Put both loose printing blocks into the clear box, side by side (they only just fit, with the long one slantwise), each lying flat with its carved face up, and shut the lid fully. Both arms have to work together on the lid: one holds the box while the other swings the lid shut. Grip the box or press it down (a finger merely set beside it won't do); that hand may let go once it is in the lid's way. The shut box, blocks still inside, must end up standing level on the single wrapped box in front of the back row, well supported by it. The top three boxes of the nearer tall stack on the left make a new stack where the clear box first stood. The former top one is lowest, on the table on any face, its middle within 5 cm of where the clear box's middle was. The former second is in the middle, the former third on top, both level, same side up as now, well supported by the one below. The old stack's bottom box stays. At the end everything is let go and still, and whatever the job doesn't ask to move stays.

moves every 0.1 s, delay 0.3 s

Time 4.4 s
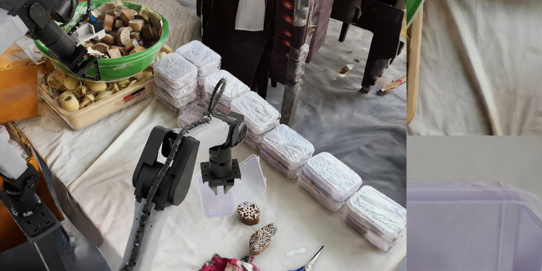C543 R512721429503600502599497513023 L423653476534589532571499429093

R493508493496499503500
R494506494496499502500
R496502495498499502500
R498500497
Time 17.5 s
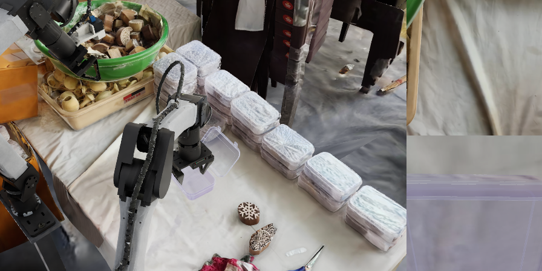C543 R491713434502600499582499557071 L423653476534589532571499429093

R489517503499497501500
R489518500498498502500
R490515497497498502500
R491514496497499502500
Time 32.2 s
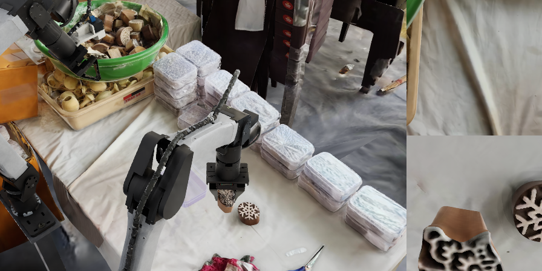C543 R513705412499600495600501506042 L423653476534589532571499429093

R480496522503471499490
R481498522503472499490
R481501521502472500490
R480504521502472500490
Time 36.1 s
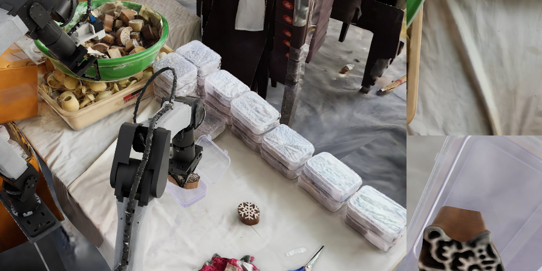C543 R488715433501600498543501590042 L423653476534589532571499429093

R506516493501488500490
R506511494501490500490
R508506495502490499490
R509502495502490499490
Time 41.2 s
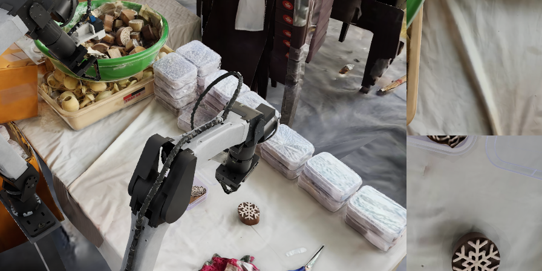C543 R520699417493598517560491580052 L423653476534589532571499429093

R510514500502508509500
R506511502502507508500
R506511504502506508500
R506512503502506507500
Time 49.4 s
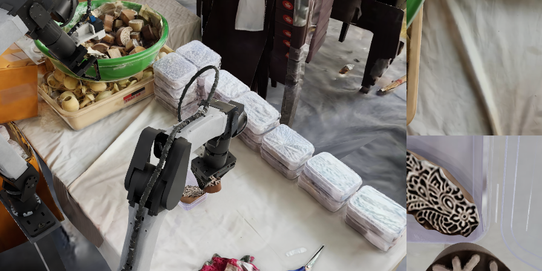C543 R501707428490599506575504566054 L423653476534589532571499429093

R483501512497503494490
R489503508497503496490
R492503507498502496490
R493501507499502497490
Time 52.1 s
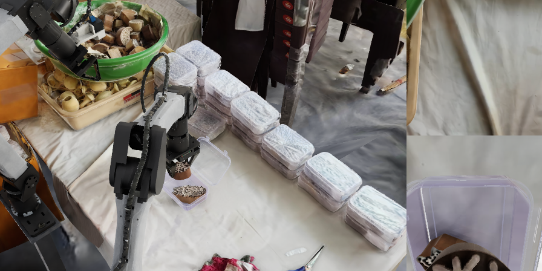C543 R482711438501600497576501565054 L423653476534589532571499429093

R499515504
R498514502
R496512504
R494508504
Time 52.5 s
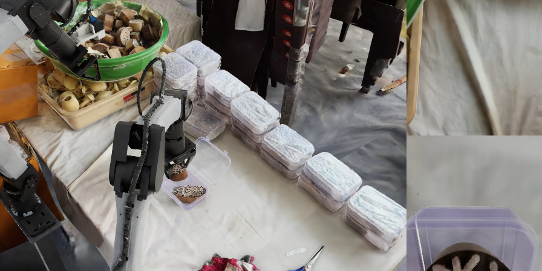C543 R481715441502600499576499565054 L423653476534589532571499429093

R494507504501500501490
R495505505503500503490
R497506505508500506490
R497510504511500509490
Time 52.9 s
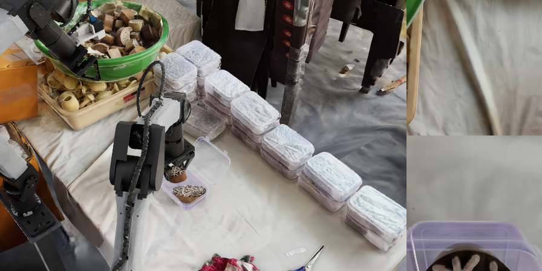C543 R480717442502600498576500565054 L423653476534589532571499429093

R496509502513500512490
R499499507517500512490
R499498508517500511490
R499499508517499511490
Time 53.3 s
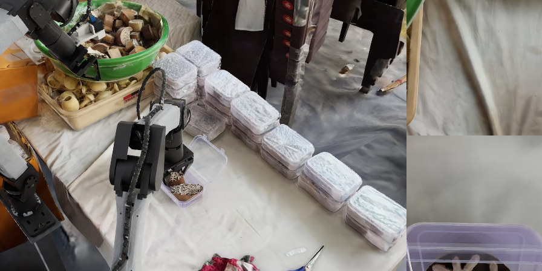C543 R479722441497600502576501564054 L423653476534589532571499429093

R499501508517499511490
R499500507514498509490
R498499507510498506490
R498498507507498503490
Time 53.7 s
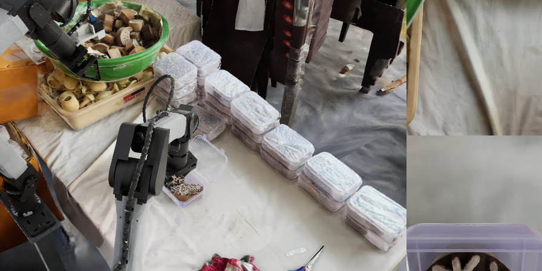C543 R479723441487598514577502563054 L423653476534589532571499429093

R498498506506498502490
R498498503505498502490
R498498502504498502490
R498498501503499502490
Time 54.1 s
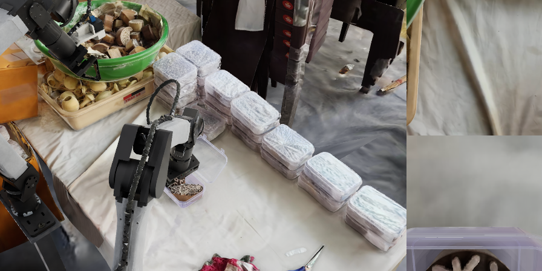C543 R479724442484597519577501563054 L423653476534589532571499429093

R498498501
R498498501
R498498500
R499498500
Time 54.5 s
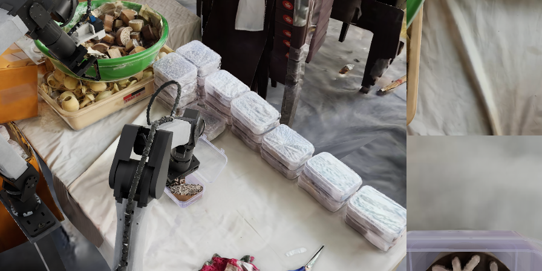C543 R479724443482596521577500564054 L423653476534589532571499429093

R499498500
R499498500
R499498500
hold
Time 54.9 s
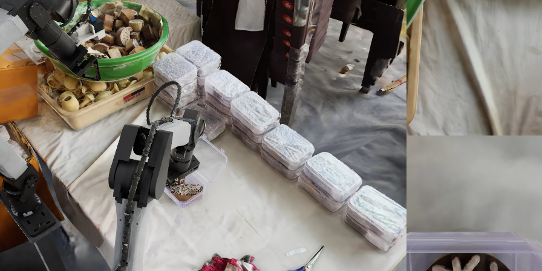C543 R479724443482596522577500564054 L423653476534589532571499429093

R501498499
R501498499
R501499499
R501498500
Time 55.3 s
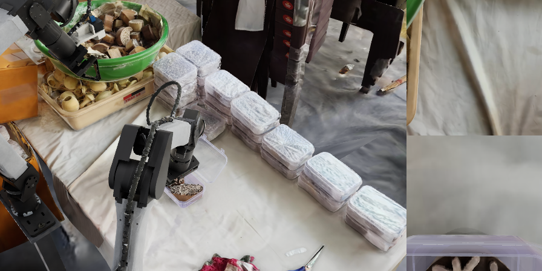C543 R478723443481596522576500565054 L423653476534589532571499429093

R502498500
R502498500
R502498500
hold
R501498500
hold
R501499501500500499514 L500500500500500500460
R502499501500500499509 L500500500500500500460
R502500501500500499508 L500500500500500500460
R502500501 L500500500500500500478
L500500500500500500487
hold
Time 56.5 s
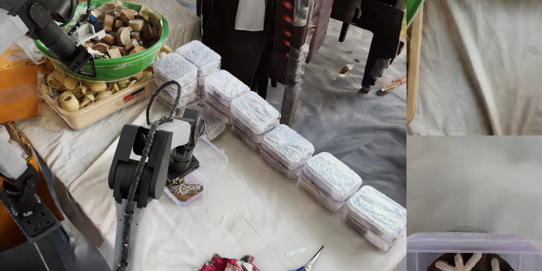C543 R478723443481596522576500564063 L423653476534589532571499429045

hold
hold
hold
L507510492502500498500
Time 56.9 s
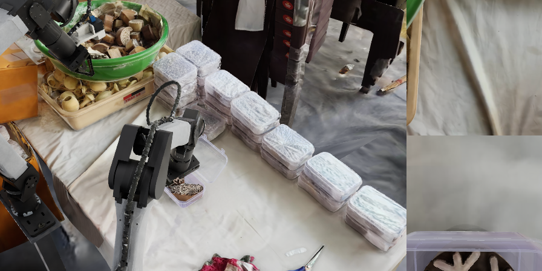C543 R479723443482596522576500564063 L423653476534589532571499429033

L515520484503501496500
L515520484504501496500
R500495501 L517516486506499494500
R500491501 L520516489509498492500
R500486500 L523523485508498492500
R500488499 L519516490507497493500
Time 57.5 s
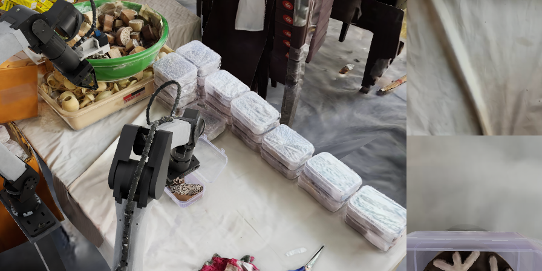C543 R479723443482596522576500564063 L426660470536588530568498427033

R499483497 L520513493508496492500
R499480496 L522515492509495491500
R499475496 L524523486509497491500
R499480495 L519515492507496491500
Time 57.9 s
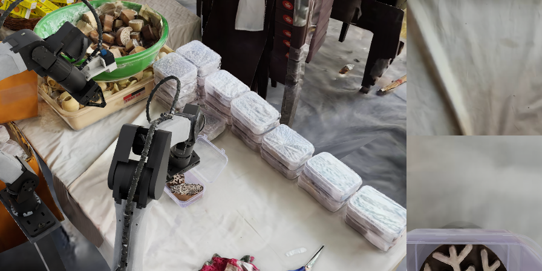C543 R479719444482596523576499564063 L432669463540585534566498425033

R506482487502501503500 L520513494508495490500
R514486477504503505500 L523513492508495490500
R521486471506504507500 L525520486508496490500
R516490477506503507500 L520514492507495491500
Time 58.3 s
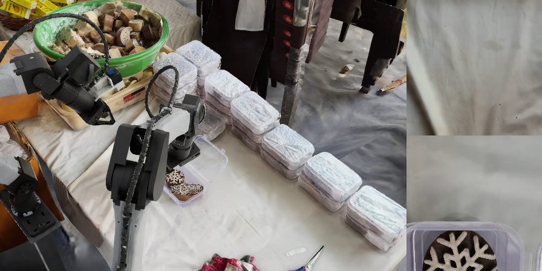C543 R480711445483595525577497564063 L438678457544582537565499424033

R515493480508502508500 L520513494508494490500
R516496478510501509500 L522513492508494489500
R519497473512502511500 L525519486508496489500
R517496479511501509500 L520514491507496490500
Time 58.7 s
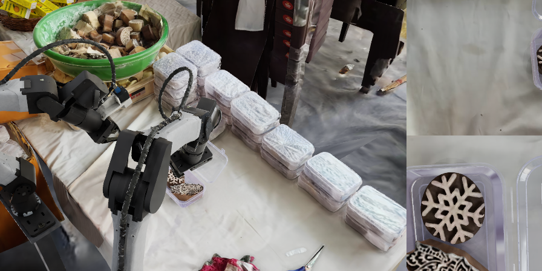C543 R488706437482593531581496559063 L443687450548578539563501422033

R517496486513501509500 L521514492507495490500
R516498491514500509500 L523515491507495489500
R519501488514501511500 L526521485507496489500
R516501490512501509500 L521516490506495490500
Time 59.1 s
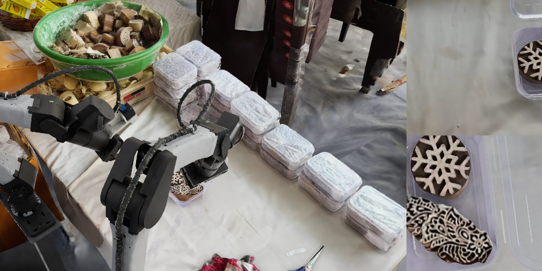C543 R497704428479589540585496553063 L449694444552573543562502421033

R519504501514501509500 L520511493506495489500
R521509510516501510500 L520507494506495488500
R523513514516502511500 L519510492505496490500
R528522518515503513500 L513506496504496492500
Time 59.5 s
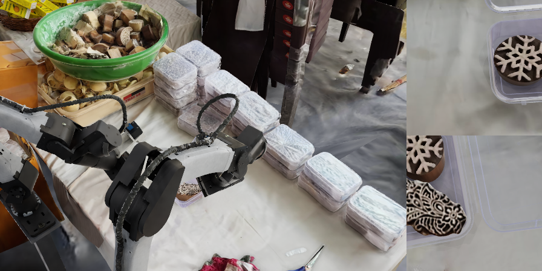C543 R507703424476582552588495547063 L455703438556568547561503421033

R527521522515503512500 L508498501503495493500
R525516525515502511500 L504494504502495494500
R521512522514502509500 L501496504502496496500
R514508517511501508500 L500498504502497497500
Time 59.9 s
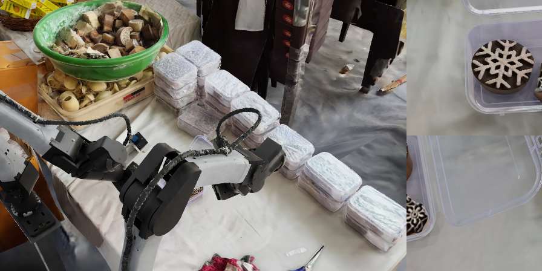C543 R516708428473573563590496543063 L460707435560563549562502421033

R510508513509501508500 L499499503502498498500
R508509512508501508500 L499500503
R508511510507501508500 L499501502
R507513508506501508500
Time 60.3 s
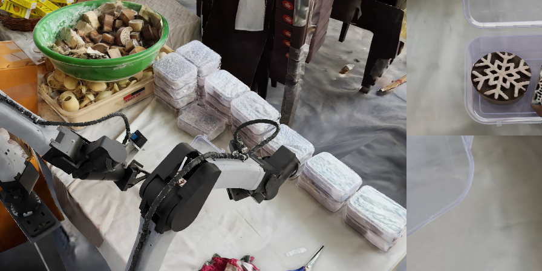C543 R522709432472565570591495540063 L460706436561561551563501423033

R506512507505501508500
R505511507505501507500
R505511507505501507500
R505512506505501507500
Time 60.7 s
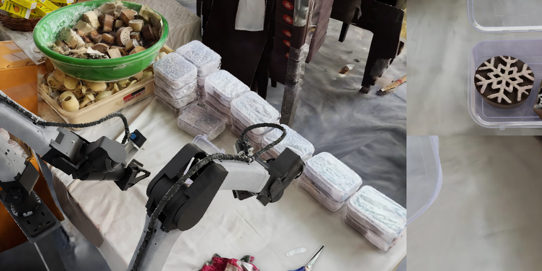C543 R526710435472561575592496538063 L460705436561560552564501423033

R503512505504500507500
R501511503503500506500
R498510502502499506500
R497509501502499506500
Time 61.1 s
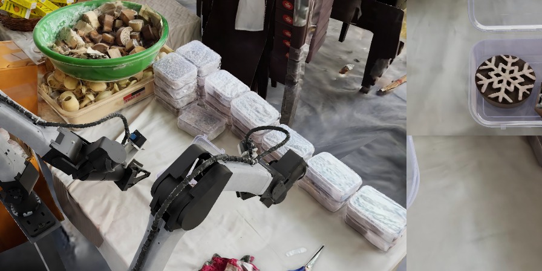C543 R528711437473558577593496537063 L460706436561560552564501423033

R497510501501499506500
R497510500501499506500
R498510500501499505500
R498506499500499503500
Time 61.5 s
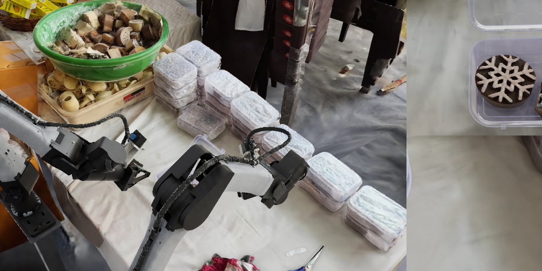C543 R528711437472556578593496536063 L460706436561560552564501423033

hold
hold
hold
hold
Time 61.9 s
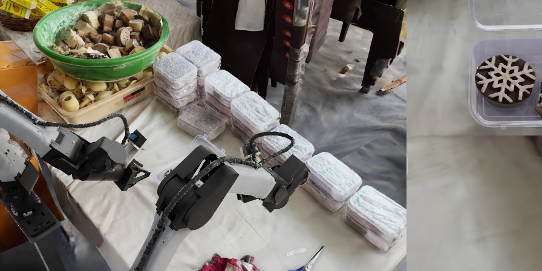C543 R528714437469555578593500537063 L460706436561560552564502423033

hold
hold
R500500500500500500495 L509504508501499499500
R500500500500500500495 L518509517502499497500
R500500500500500500492 L527512524503499495500
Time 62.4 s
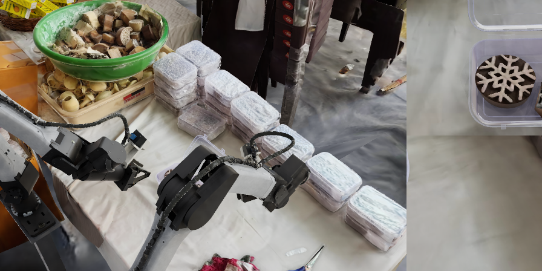C543 R528713437469555578593500537063 L460706436561560552564502423033

R500500500500500500492 L534509527504500493500
R494503508500500500492 L535504522504502491500
R487506516500500500492 L534500517504503490500
R489506514500501500492 L528491509503503490500
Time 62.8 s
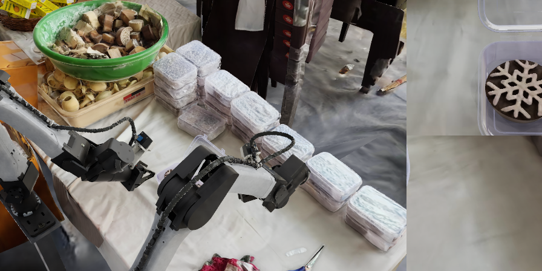C543 R528713437469555578593501537053 L464713443558560555567504426033

R485509516499501500492 L524489506502503491500
R487512514498502500492 L521490505501502493500
R489512513498502500492 L519493506501501494500
R492511510498502499492 L516494505500501495500
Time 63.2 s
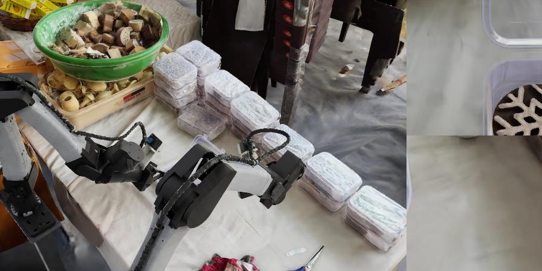C543 R525713441468553578592500538041 L469717447560557556566504425033

R493512508498503500492 L514493504500501495500
R494513506497503500492 L512495504500501497500
R494513506497503500492 L512496504501501497500
R494512507497502499492 L512497504
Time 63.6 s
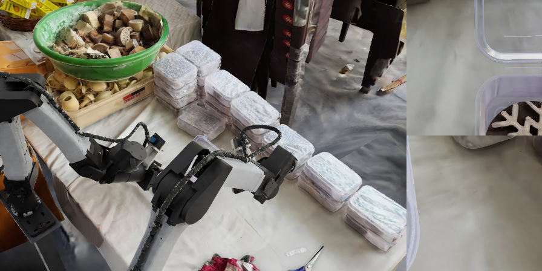C543 R522713445467553579592499539031 L471717448561556556566503425033

R493513507497502499492 L511498504
R493513506497502500492 L510499504
R495513505497503500492 L508500503
R497512502497503500494 L507500503
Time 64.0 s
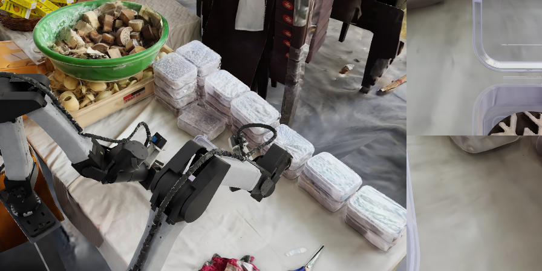C543 R520714447468553579592499538019 L473717449563554556566502425033

R498512500497503499495 L506500502
R499511499497502499495 L505500502
R499511499497502499500 L505500501
R499511499497502499500 L504500501
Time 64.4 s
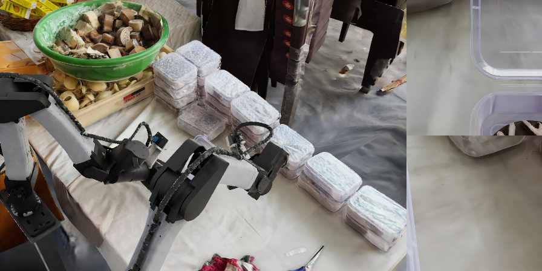C543 R519714449468553579592500538005 L474717449563553556566501425033

R498510499 L503500501
R499507500
R500503500
hold
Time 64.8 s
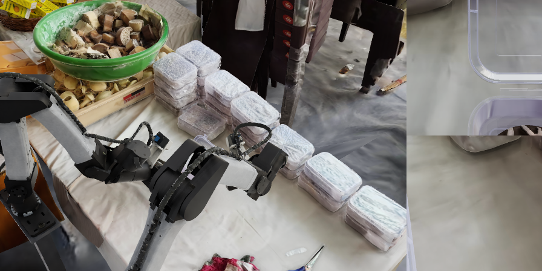C543 R518716449469554578593500537000 L475717450564553556566501425033

hold
hold
hold
hold
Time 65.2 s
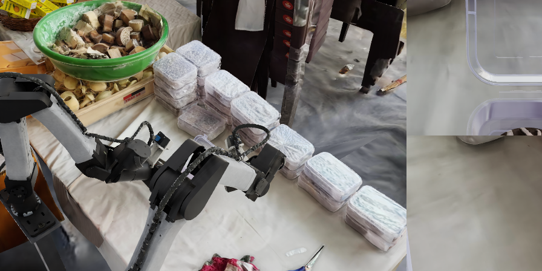C543 R518717449470555578593500536000 L475717450564553556565501424033

L500500500499500500495
L500500500499500500495
L500500500500500500492
L499500501500500500492
L499500501500500500492
L499500501500500500492
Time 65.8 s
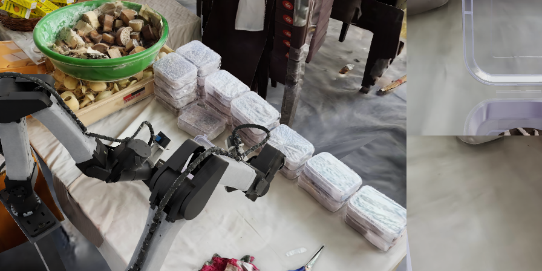C543 R518717449470555578593500536000 L476717449564554555565501424026

L499500501500500500492
L499500500500500500493
L499500499500500500494
L500500498500500500495
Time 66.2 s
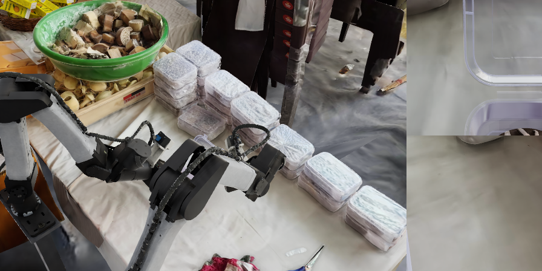C543 R518717449470555578593500536000 L476717450564554555565501424013

L500500498500500500495
L500500498
hold
hold
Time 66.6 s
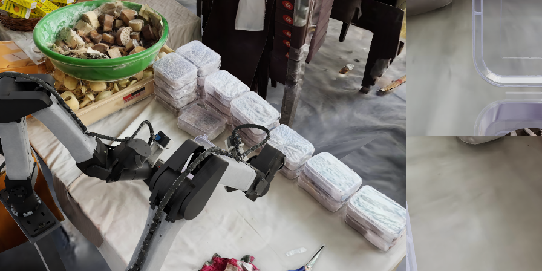C543 R518717449470555578593500536000 L475717450563554556566501425002

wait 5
R495493495
R489487491
R485480487
R485470488
R485466490503500498500
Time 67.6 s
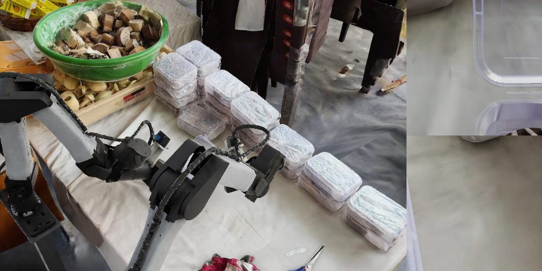C543 R517718447469556577593501536000 L475717450563554556566501425002

R484468491503500498500
R481474489
R479477488
R484483493
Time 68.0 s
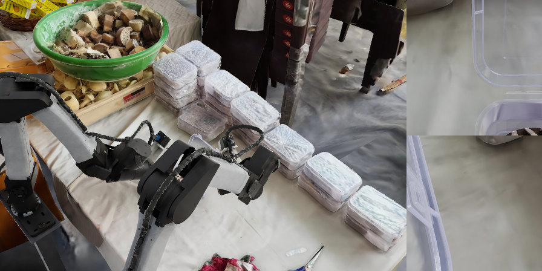C543 R513713442470556577593501536000 L475717450563554556566501425002

R486485494
R487489494
R486491492
R491489496
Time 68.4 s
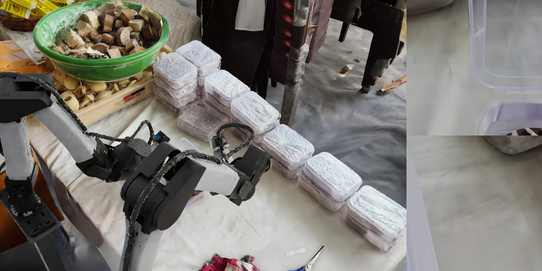C543 R507708438469555577593501536000 L475717450563554556566501425002

R494489498502500498500
R495491499502500498500
R494493497
R493493497
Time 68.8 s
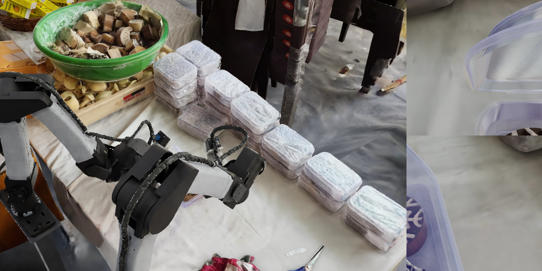C543 R503707435468556577593502537000 L475717450563554556566501425002

R493492497502500498500
R494491499502500497500
R497491501502501497500
R499491502502501497500
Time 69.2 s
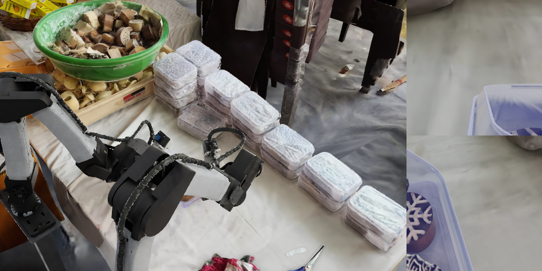C543 R501708433468556577593503537000 L475717450563554556566501425002

R501492503502501498500
R502493503502501498500
R502493503502501497500
R502493503502501497500
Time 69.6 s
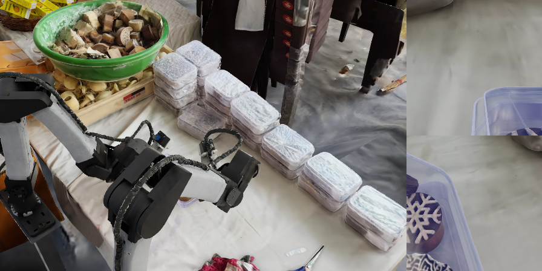C543 R500707433468555577593502537000 L475717450563554556566501425002

R501494503
R502495502
R502498501
hold
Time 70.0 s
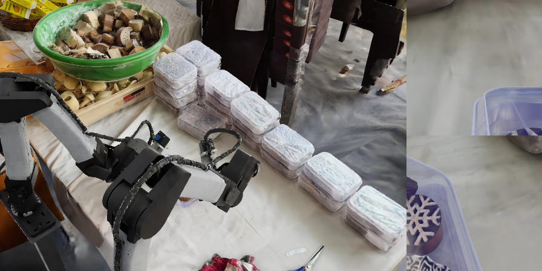C543 R500706433469555577593501537000 L475717450563554556566501425002

hold
hold
hold
L500500500500500500525
